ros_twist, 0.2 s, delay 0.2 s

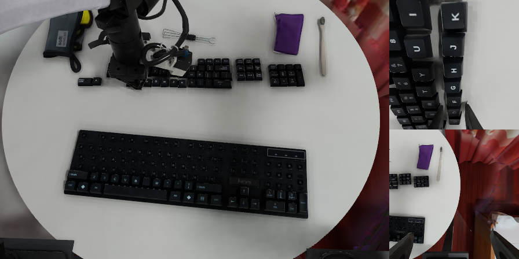R 280 -354 295, 45 2 -89, -1 -100 -3, 92. L 375 127 17, -1 2 -100, -100 1 1, 24. Camera 26 -13 535, 42 3 -91, 3 -100 -2

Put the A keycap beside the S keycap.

right_twist: {linear: {x: 0.000, y: 0.000, z: 0.000}, angular: {x: 0.00, y: 0.00, z: 0.00}}
right_gripper: {position: 0.092}
left_twist: {linear: {x: 0.013, y: -0.009, z: 0.126}, angular: {x: -0.15, y: -0.27, z: 0.00}}
left_gripper: {position: 0.024}
